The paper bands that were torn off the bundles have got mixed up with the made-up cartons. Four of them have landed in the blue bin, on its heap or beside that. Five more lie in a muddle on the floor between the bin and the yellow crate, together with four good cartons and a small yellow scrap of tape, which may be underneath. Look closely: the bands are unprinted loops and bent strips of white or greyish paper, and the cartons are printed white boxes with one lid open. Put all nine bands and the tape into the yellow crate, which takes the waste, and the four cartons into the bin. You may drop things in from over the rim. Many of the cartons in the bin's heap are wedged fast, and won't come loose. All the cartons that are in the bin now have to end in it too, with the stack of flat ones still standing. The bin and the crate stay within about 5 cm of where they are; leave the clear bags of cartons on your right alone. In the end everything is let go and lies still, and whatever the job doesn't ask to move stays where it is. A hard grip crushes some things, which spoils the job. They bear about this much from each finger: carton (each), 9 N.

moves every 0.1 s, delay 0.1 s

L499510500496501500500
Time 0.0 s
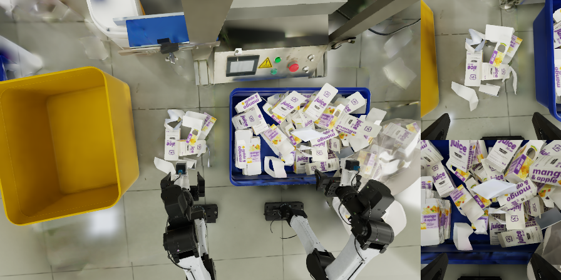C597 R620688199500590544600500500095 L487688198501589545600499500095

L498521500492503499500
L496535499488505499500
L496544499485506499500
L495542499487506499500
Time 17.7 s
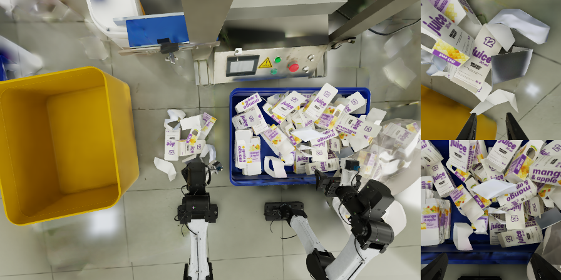C597 R620688199500590544600500500095 L493722196486596523538527412035

L501502498
hold
hold
hold
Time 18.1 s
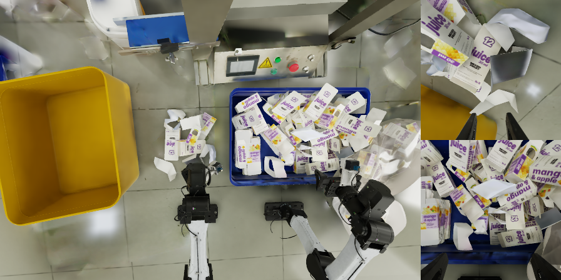C597 R620688199500590544600500500095 L493722195486596525538528412035

hold
hold
hold
L499511503
L499522506
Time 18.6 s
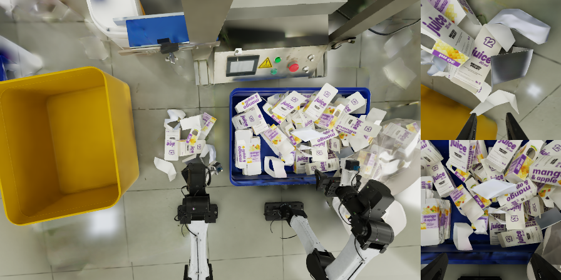C597 R620688199500590544600500500095 L493723195486596525538528412035

L497530508
L496531512
L495529515
L494528516
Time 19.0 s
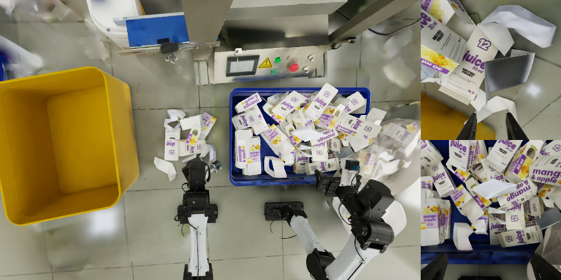C597 R620688199500590544600500500095 L493733196486596524537527411035

L493526516
L492526515
L494522513
L494517511
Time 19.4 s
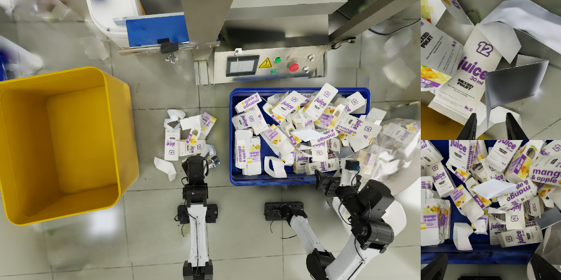C597 R620688199500590544600500500095 L492741199486596524537528411035

L496510509
L496507507
L497506503499500500492
L497506501498500500492
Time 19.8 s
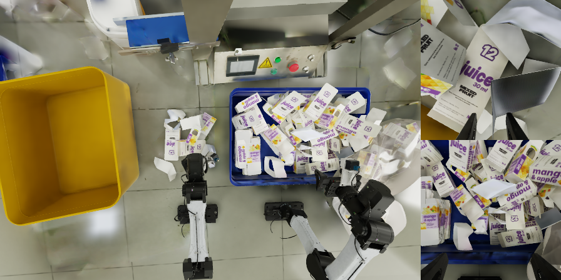C597 R620688199500590544600500500095 L492742201485595526537530412032

L497506500498500500486
L497506499498500500490
L497506499498499500487
L498505499498499500492
